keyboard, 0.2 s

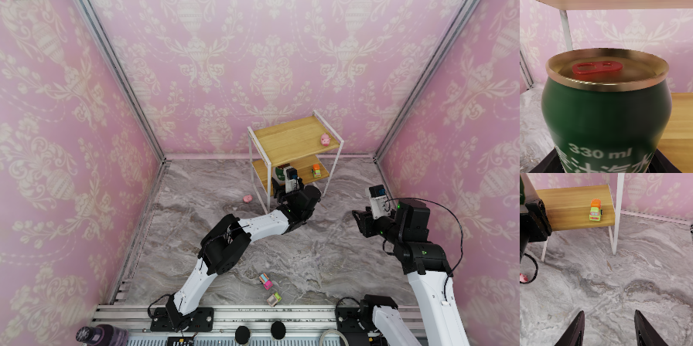R 324 648 365, -21 58 79, 97 0 25, 47. L 78 701 547, -37 7 93, 93 2 37, 65. Camera 906, -1 77 63, 100 1 0

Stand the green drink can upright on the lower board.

L> x41
